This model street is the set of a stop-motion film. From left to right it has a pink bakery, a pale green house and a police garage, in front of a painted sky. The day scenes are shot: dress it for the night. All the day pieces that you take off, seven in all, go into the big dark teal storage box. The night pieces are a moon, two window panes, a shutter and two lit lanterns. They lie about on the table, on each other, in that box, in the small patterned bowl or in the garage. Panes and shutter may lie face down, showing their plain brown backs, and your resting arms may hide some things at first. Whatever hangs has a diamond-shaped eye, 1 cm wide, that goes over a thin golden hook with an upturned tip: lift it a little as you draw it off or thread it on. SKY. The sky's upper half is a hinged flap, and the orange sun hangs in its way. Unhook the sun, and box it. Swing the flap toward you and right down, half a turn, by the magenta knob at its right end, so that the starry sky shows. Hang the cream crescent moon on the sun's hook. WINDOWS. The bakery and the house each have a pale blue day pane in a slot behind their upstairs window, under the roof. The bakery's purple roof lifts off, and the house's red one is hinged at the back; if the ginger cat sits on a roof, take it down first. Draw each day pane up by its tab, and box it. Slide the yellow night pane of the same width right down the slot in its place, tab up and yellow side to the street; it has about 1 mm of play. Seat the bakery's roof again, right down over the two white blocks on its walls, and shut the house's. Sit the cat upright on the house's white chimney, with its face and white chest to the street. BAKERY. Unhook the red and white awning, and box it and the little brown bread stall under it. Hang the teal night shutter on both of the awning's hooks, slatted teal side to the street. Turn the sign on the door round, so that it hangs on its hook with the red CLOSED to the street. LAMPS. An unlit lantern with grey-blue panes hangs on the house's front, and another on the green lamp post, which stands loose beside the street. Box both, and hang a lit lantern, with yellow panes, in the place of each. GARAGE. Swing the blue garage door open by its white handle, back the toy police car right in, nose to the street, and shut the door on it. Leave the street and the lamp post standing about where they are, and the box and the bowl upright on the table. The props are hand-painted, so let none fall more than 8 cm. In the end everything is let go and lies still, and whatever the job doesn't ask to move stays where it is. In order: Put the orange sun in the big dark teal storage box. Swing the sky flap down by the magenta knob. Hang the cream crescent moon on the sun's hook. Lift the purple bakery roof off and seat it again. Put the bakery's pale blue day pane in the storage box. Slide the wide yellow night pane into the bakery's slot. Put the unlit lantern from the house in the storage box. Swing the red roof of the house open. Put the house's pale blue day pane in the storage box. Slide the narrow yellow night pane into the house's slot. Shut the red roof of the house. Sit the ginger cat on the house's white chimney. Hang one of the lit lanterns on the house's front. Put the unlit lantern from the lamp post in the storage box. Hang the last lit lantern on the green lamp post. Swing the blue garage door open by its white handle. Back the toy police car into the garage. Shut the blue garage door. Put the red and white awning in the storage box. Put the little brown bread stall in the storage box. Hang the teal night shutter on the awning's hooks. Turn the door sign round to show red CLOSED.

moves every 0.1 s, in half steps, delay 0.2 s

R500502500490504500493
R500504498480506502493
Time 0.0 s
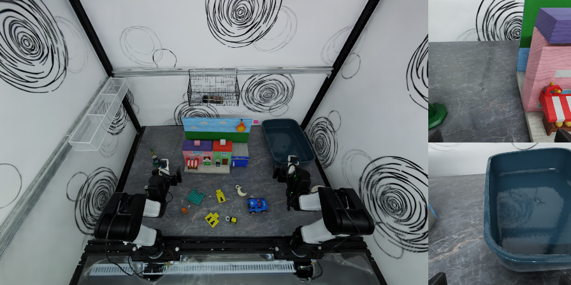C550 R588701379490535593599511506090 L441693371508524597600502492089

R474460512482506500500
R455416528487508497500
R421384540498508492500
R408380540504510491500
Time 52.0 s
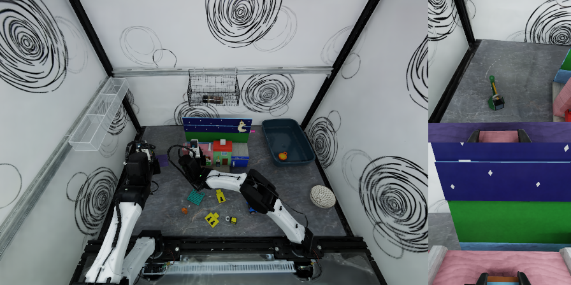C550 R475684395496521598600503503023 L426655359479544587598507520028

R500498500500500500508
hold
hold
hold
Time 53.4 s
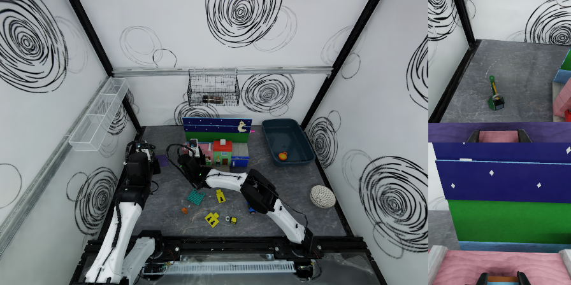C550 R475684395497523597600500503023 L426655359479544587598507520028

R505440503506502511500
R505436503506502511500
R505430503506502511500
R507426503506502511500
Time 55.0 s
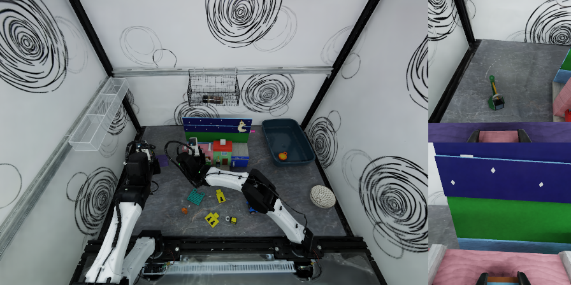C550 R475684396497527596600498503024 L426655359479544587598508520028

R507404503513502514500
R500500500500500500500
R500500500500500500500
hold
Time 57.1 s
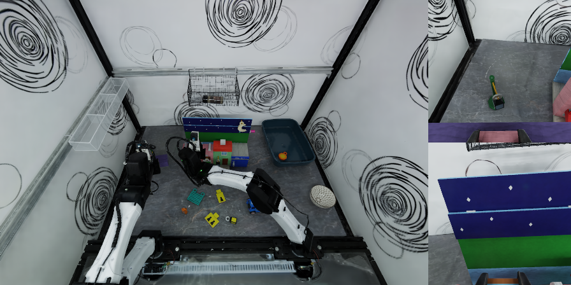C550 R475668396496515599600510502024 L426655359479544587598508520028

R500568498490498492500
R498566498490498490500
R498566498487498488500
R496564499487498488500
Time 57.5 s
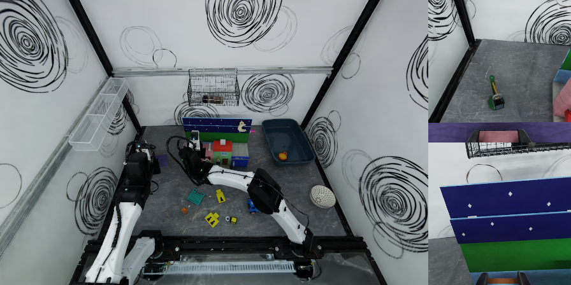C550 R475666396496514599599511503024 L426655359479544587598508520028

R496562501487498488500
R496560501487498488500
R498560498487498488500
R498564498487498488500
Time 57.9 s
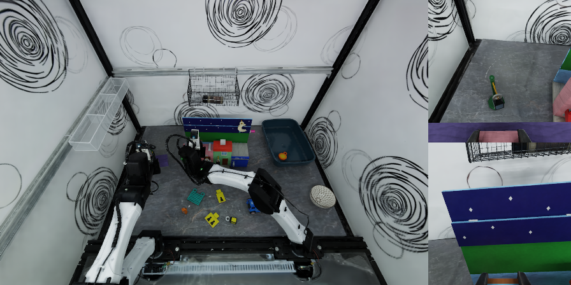C550 R475664396496514599599511503024 L426655359479544587598508520028

R498566498487498488500
R496570501487498486500
R494570501487498486500
R494570501487498486500
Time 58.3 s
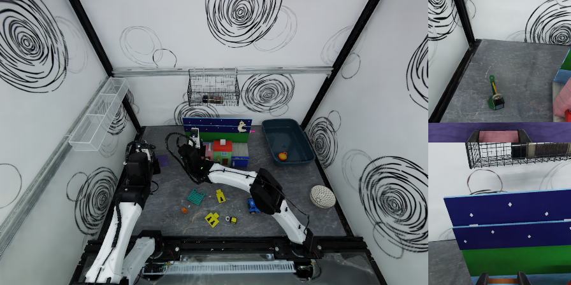C550 R476662396496514599599510503024 L426655359479544587598508520028

R494574501486498484500
R496580501484498483500
R496580501486498484500
R496580501487498486500
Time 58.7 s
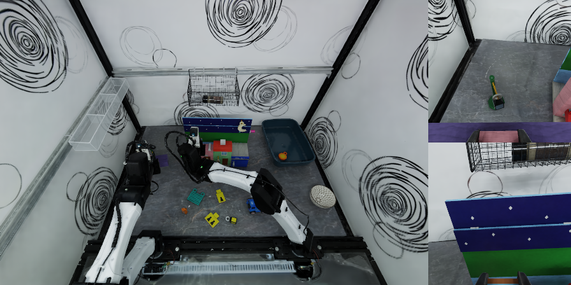C550 R476661396496514599600509503024 L426655359479544587598508520028

R494578501487498488500
R494576501488498490500
R494572501490498490500
R494568501490498492500
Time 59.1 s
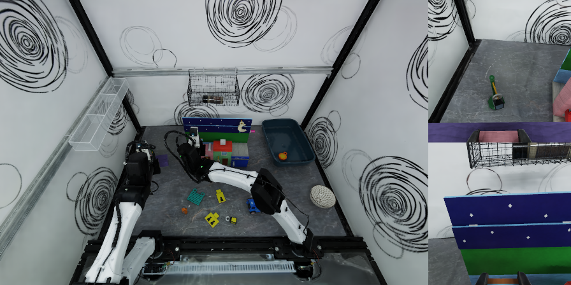C550 R476662396497516599600507502024 L426655359479544587598508520028

R492566502492498491500
R492566502492498491500
R495560503492498491500
R494544501495498495500
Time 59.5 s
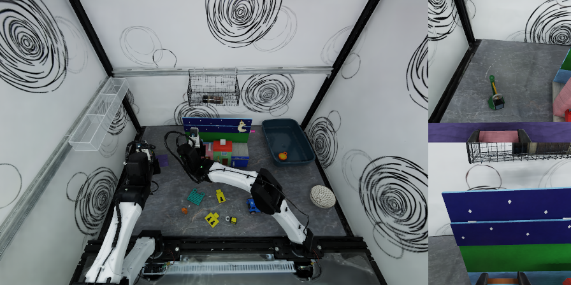C550 R476667396497519598600505502024 L426655359479544587598508520028

R498516500
R500494500
R500488500
R500488500
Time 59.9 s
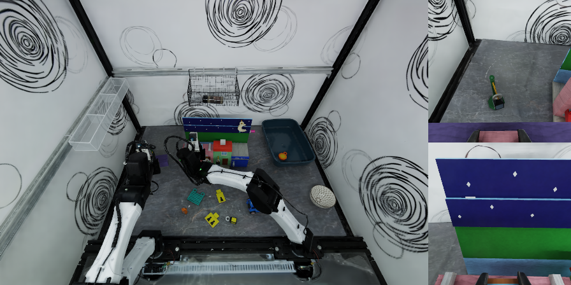C550 R475672396496521598600503503024 L426655359479544587598508520028

R500488500
R500488500
R500488500
R500488500
R502490500
R502492500
R502492500
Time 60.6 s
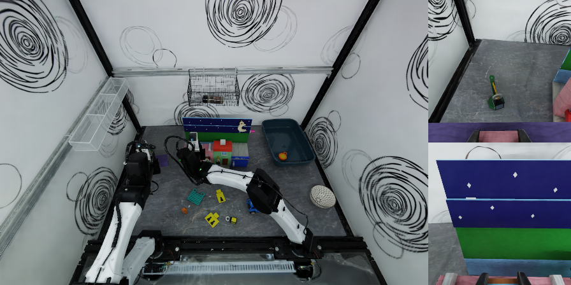C550 R475672396496521598600504503024 L426655359479544587598508520028

R502492500
R502494500
R502494500
R502494500
R502494500
R502494500
R505490487495498495490
R509488476489494488490
R544454466483488487478
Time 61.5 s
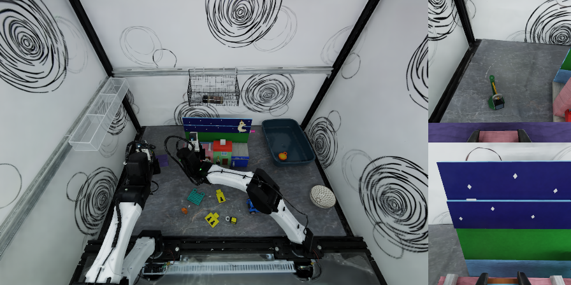C550 R475672396496521598600504503023 L426655359479544587598508520028

R573420460479484488478
R596390453476482493478
R602374451477480497490
R622402466474482495490
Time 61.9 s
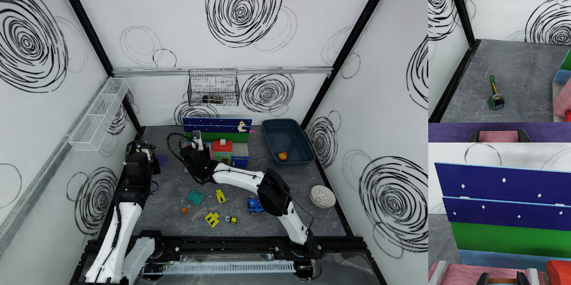C550 R484661389491528596600499509023 L426655359479544587598508520028

R634444477471480490490
R645494500470484486490
R651524517470486486490
R644540533477490489490
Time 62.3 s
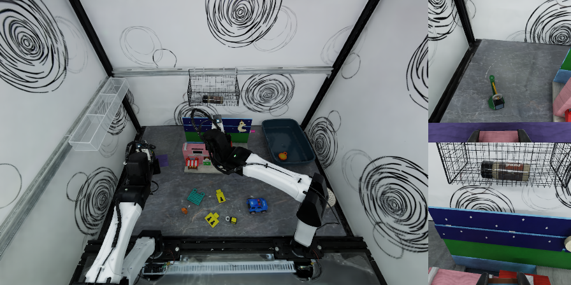C550 R510640386486535592599504514023 L426655359479544587598508520028

R636542542484490493490
R631550548487492495490
R630552552489494496490
R625566559489494494490
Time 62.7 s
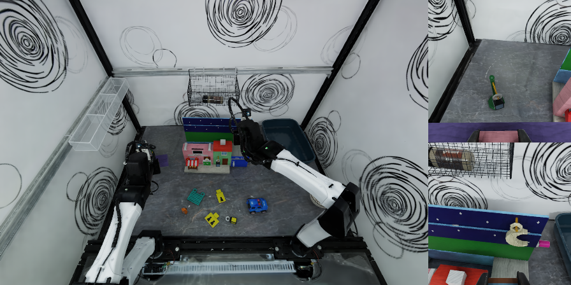C550 R539646394490545589599501510023 L426655359479544587598508520028

R623580566487496495490
R619582571485496495490
R616580575483498497490
R607596581475498499490
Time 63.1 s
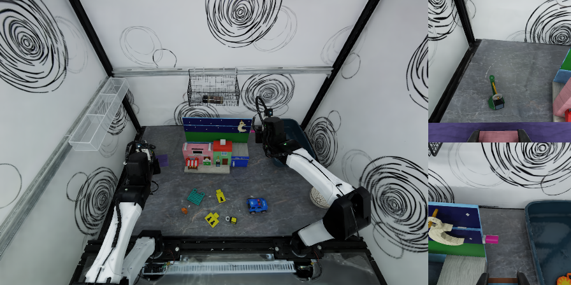C550 R565657403497551586600500503023 L426655359479544587598508520028

R603610580467498501490
R590618587464498506490
R580620587461498508490
R571628591459498511490
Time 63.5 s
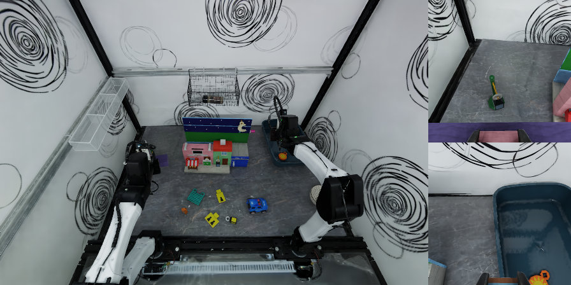C550 R585674415502564577600500497023 L426655359479544587598508520028

R565634592457500511490
R553634577463500510490
R544634560471500508490
R517640531483496506490
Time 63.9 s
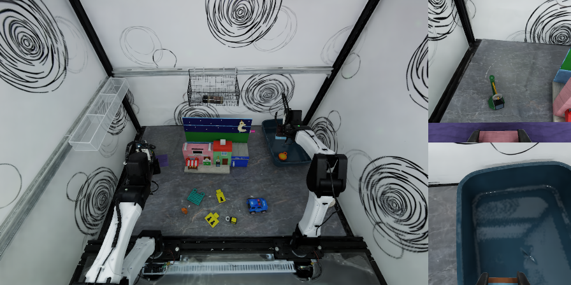C550 R598692431503575566600503492023 L426655359479544587598508520028

R496642521495494505490
R488608513503494503490
R490576512505494503490
R493542514504494501490
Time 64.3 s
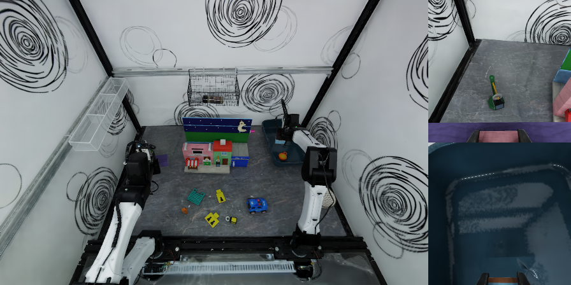C550 R600709432502579561600505491023 L426655359479544587598508520028

R492526510502496502490
R493530504
R494534499495496503490
R493536497495496503490
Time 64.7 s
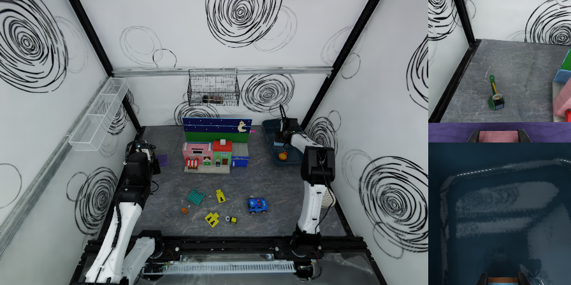C550 R600710434502577564600505492023 L426655359479544587598508520028

R493536497492496502490
R493536497492496502490
R493536497492496502490
R493534497494496501490
R495524497
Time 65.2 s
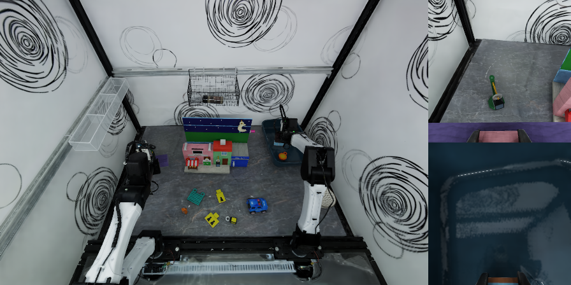C550 R600711434501577564600505492023 L426655359479544587598508520028

R496508499
hold
hold
hold
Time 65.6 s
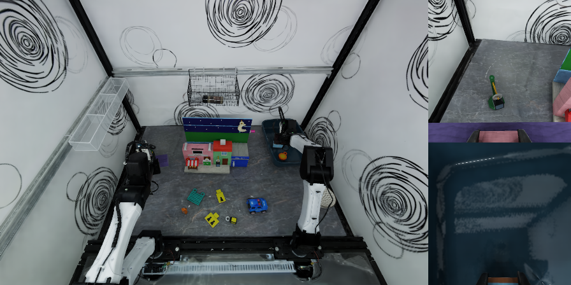C550 R599714433500578562600505493023 L426655359479544587598508520028

R500500500500500500518
R500500500500500500518
R500500500500500500516
hold
hold
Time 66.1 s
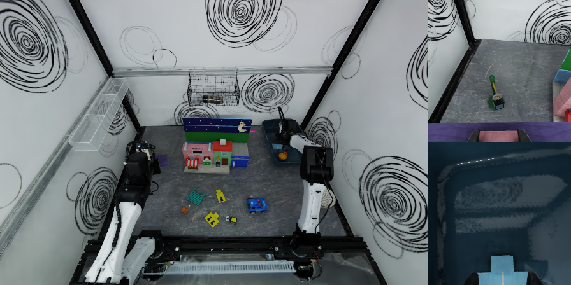C550 R599714433500578562600505493040 L426655359479544587598508520028

hold
R499470478496500501500
R499440457492500502500
R495388458497502503500
R492328471505502503500
R469340460509508512518
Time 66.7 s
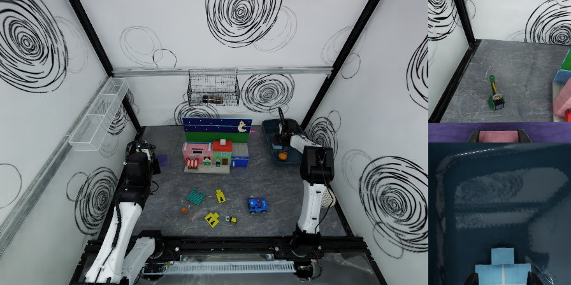C550 R599713429499581558600505493040 L426655359479544587598508520028

R446376438507514521518
R412430396499520535510
R392468370493524544500
R388488350484526548500
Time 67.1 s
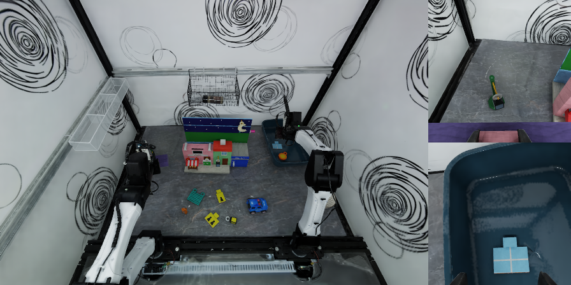C550 R592693422496578563599512491057 L426655359479544587598508520028

R389486344480528549500
R391480345478530548500
R393484343475530546500
R391490343469528546500
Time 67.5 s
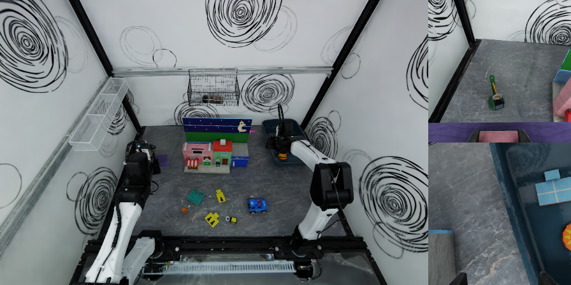C550 R569693395483582554592533479057 L426655359479544587598508520028

R395498343461528545500
R393504345453528541500
R395510343447526538500
R390514348439526531500
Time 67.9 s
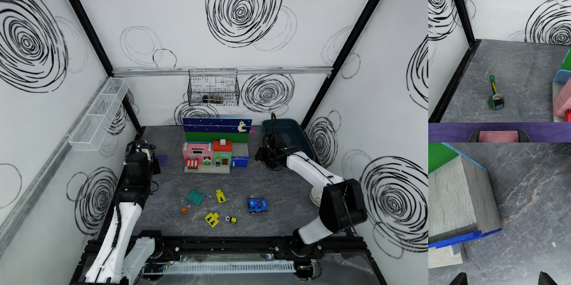C550 R551693374470585544583546468057 L426655359479544587598508520028

R388516352432526525500
R389520354426528516500
R388522358422530509500
R390524360421532496500
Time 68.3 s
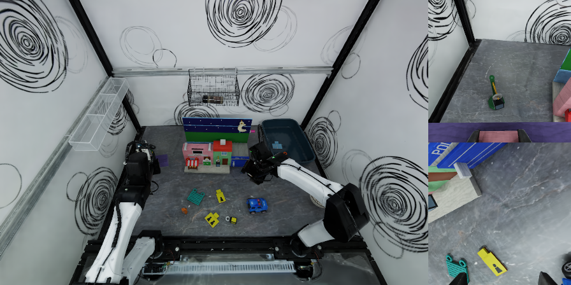C550 R527697348459590516574543448057 L426655359479544587598508520028

R393524361422532488500
R402524378433530482500
R414524394444528479500
R449536425463524481500
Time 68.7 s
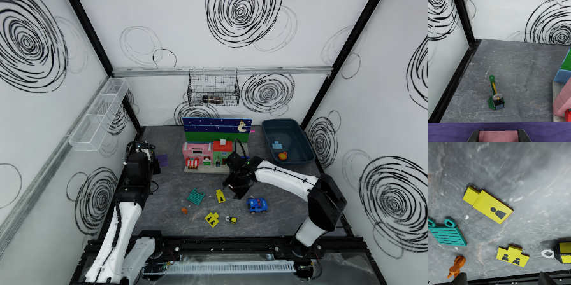C550 R508702329462592490572523434057 L426655359479544587598508520028

R477548450478518484500
R502540473487514486500
R513534485491510488500
R516520490494508489500
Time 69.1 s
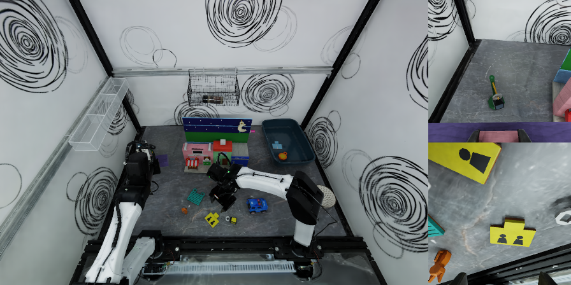C550 R500709319466592480568509428057 L426655359479544587598508520028

R517510492494506491500
R517506492496504491500
R516504490496504491500
R518504490494504491500
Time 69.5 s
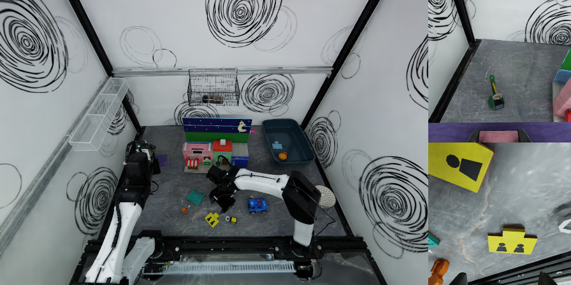C550 R500711319466592480567509426057 L426655359479544587598508520028

R518506490494504491500
R518504490496502491500
R517504492496502493500
R511502496497502495500
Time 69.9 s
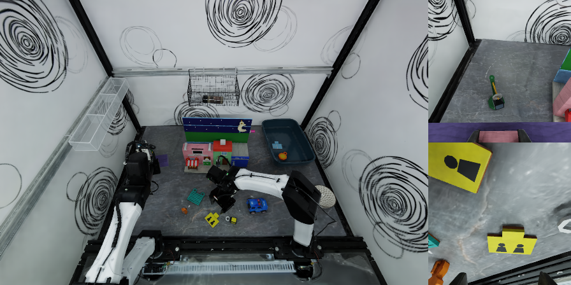C550 R500711319467592479567507426057 L426655359479544587598508520028

R507500496
hold
hold
hold
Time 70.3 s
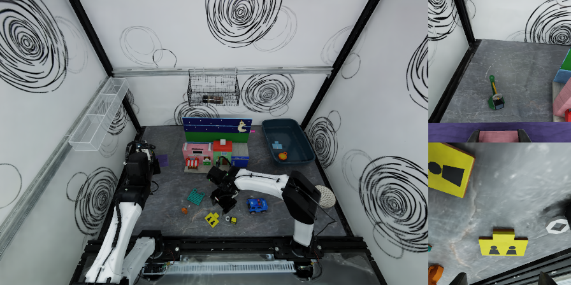C550 R502711318470593478566504425057 L426655359479544587598508520028

hold
R493516504505500503493
R487532505507502505493
R484542501505502505495
R480542500505500505500
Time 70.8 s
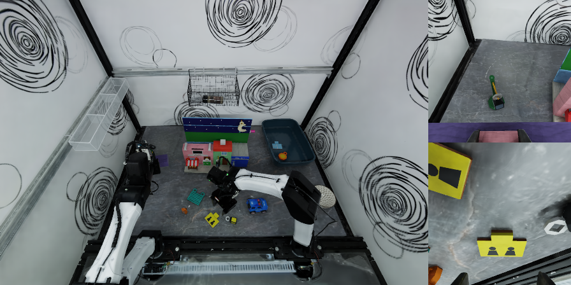C550 R502714317470593478566504425051 L426655359479544587598508520028

R478536503505500503500
R480532502
R482530500
R484530499
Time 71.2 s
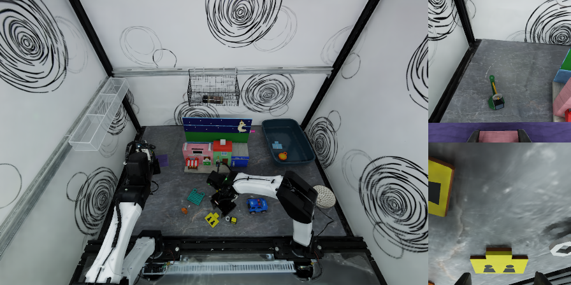C550 R501719316470593478566504425051 L426655359479544587598508520028

R488526501
R490522502502500502500
R491516506
R491510506
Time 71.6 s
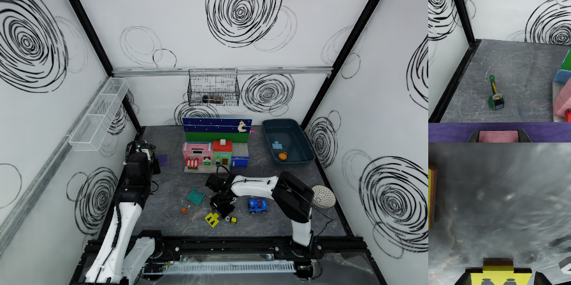C550 R500723315470593478566503425051 L426655359479544587598508520028

R491506506
R491504506
R491502506
R491502506
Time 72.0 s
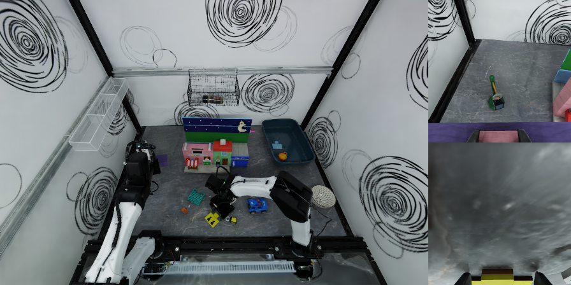C550 R500723315470593477566503425051 L426655359479544587598508520028

R493502506
R495502503
R497500503
hold
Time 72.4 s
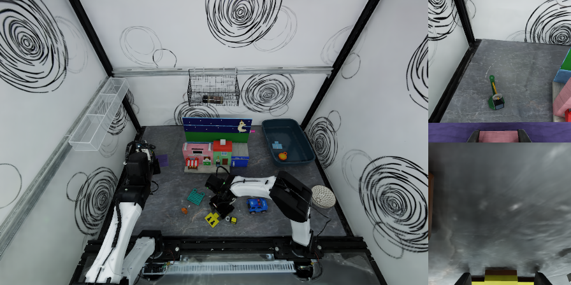C550 R500724315469593478566504425051 L426655359479544587598508520028

hold
R500500500502500500460
R500500500500500500460
R500498500500500500469
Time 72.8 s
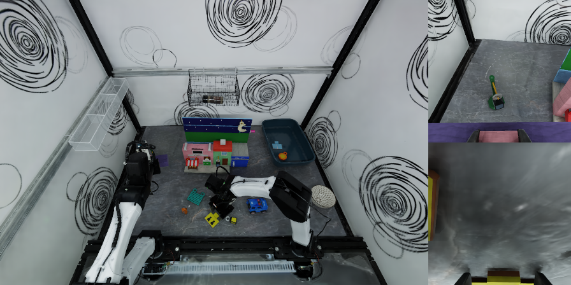C550 R500724316469593479566505425032 L426655359479544587598508520028

R500498500500500500479
R500500500500500500479
R500498500500500500479
hold
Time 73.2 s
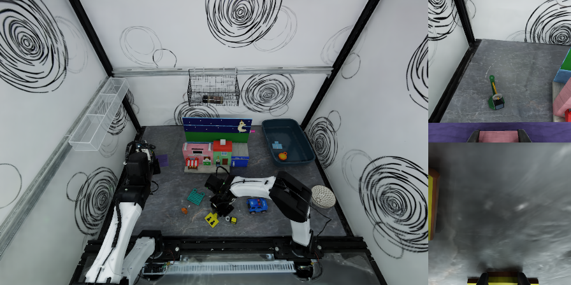C550 R500724316469593479566505425023 L426655359479544587598508520028

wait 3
R499464504502498502490
R499428506505498503490
R498398519520486506490
R495378532535476511490
R492358551562458513490
R493350565581444513490
